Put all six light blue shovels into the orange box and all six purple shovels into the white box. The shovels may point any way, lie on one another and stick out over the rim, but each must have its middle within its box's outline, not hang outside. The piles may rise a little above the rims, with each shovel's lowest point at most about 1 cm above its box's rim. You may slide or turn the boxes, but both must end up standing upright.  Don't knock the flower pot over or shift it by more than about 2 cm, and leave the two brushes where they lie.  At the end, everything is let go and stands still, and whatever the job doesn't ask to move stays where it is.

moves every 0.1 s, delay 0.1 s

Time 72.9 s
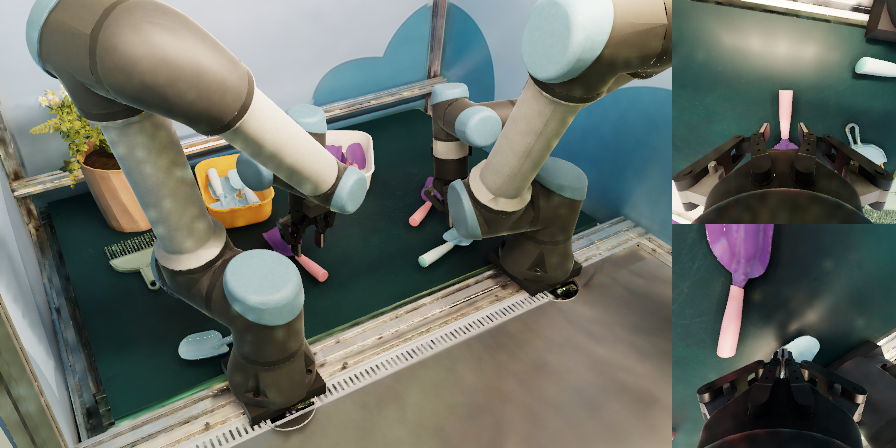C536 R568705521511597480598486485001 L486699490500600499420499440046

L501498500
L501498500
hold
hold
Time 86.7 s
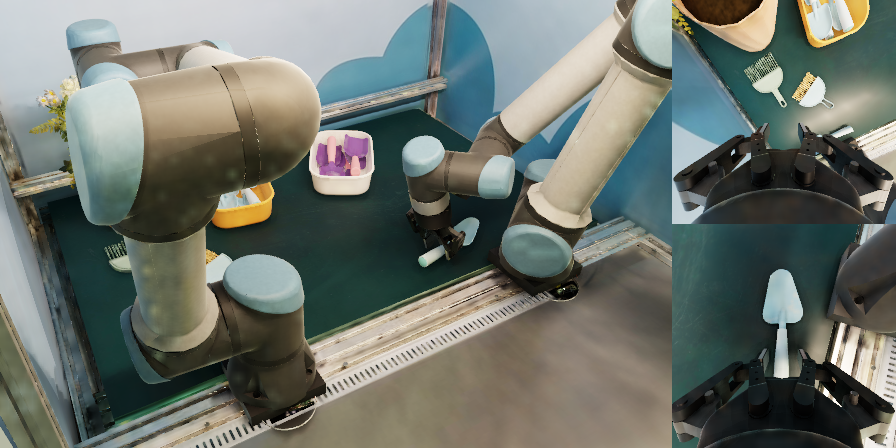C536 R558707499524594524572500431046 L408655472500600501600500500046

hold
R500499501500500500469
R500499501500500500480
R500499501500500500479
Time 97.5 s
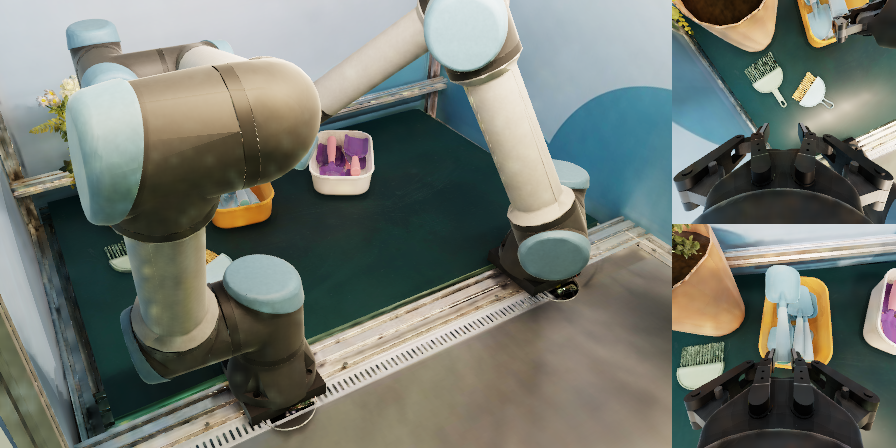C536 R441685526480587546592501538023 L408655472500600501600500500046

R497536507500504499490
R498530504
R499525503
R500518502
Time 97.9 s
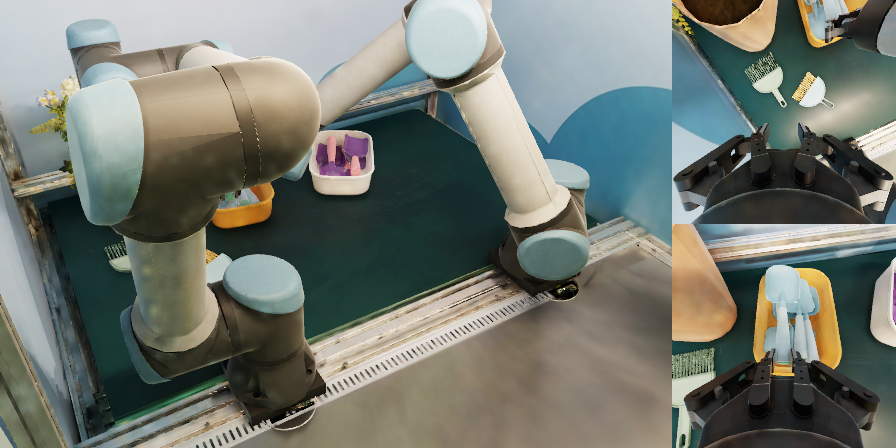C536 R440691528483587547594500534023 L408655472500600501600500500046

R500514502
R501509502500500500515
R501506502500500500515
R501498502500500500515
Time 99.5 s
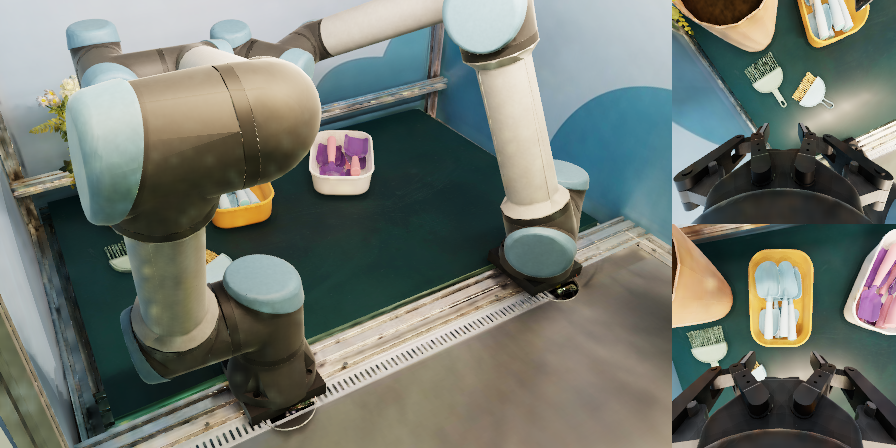C536 R450670526497600509594500534084 L408655472500600501600500500046

R507493498492500498500
R503494499496500499500
R501495500
R500496501
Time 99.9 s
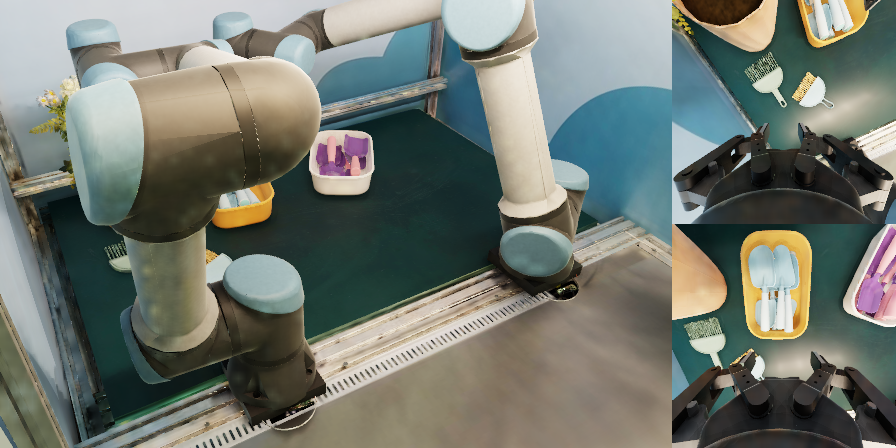C536 R452669525500600500594500534085 L408655472500600501600500500046

R500496501
R500496501
R500497501
R500498500
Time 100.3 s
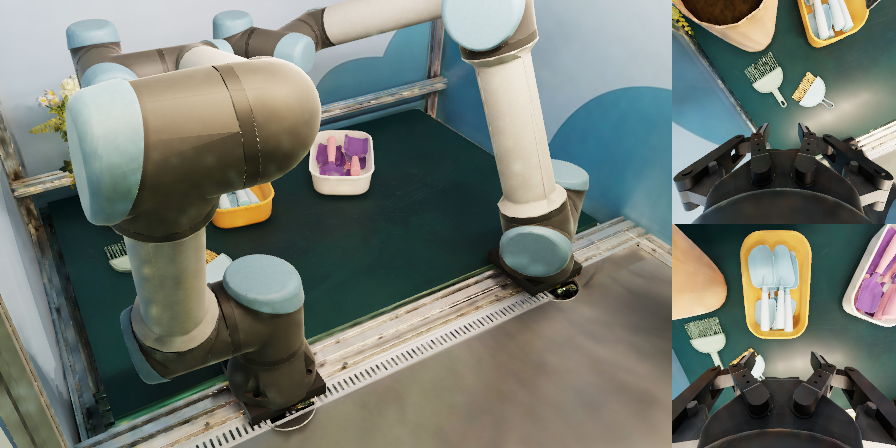C536 R452668525500600500594500534085 L408655472500600501600500500046

hold
hold
hold
hold
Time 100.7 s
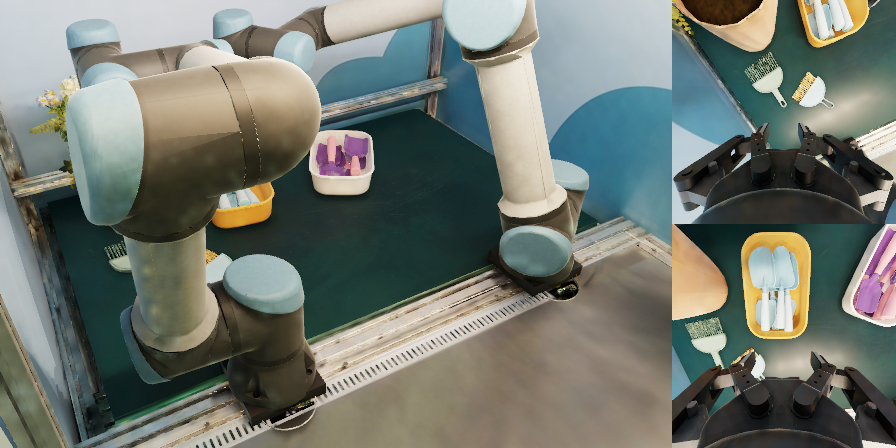C536 R452667525500600500594500534085 L408655472500600501600500500046

hold
hold
hold
hold
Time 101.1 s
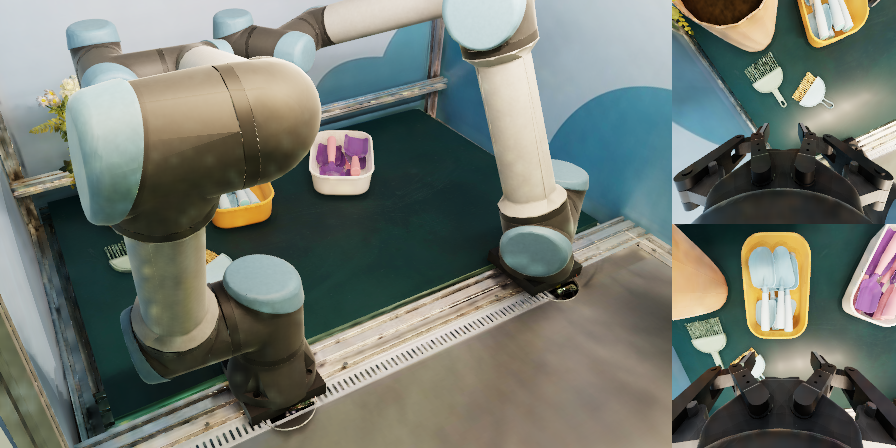C536 R452667525500600500594500533085 L408655472500600501600500500046

hold
hold
hold
hold
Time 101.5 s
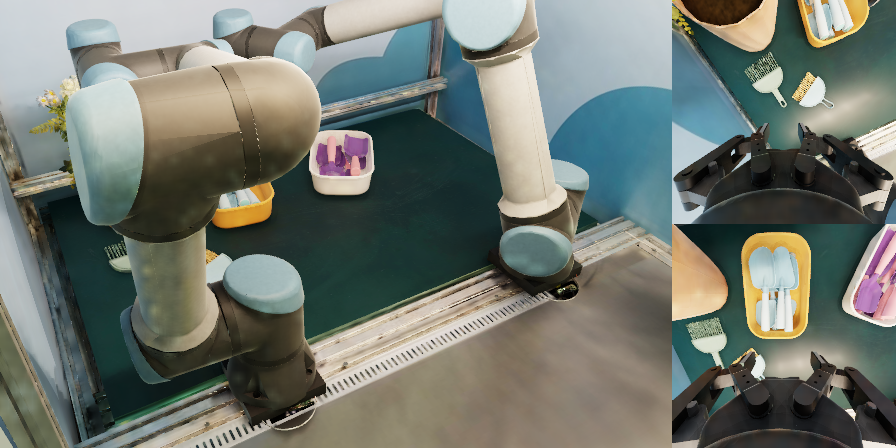C536 R452667525500600500594500533085 L408655472500600501600500500046

hold
hold
hold
hold
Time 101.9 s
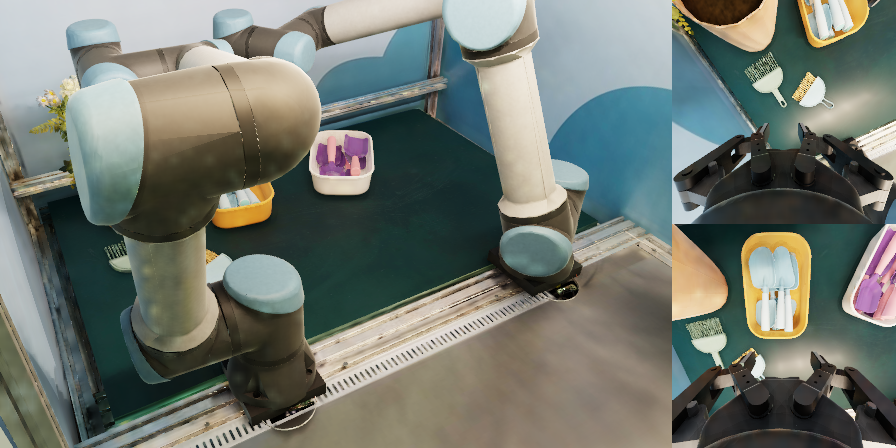C536 R452667525500600500594500533085 L408655472500600501600500500046

done
